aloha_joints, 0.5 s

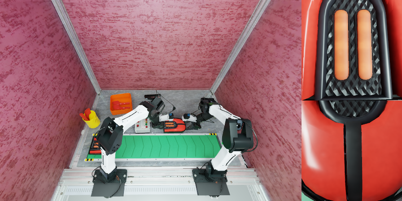R joints 0 102 69 -63 -41 -95, 296 -199 104, -6 64 -76, 100 5 -4, 50. L joints -40 109 89 -53 20 42, 286 -15 132, -1 -44 -90, -100 -6 4, 40. Camera -120 67 892, 64 -1 -77, -1 -100 1
[-0.705, 1.897, 1.555, -0.923, 0.344, 0.740, 0.43, -0.008, 1.778, 1.212, -1.099, -0.707, -1.659, 0.54]

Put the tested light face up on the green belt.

[-0.910, 1.752, 1.374, -0.701, 0.327, 0.587, 0.43, -0.132, 1.475, 0.895, -1.142, -0.776, -1.783, 0.54]
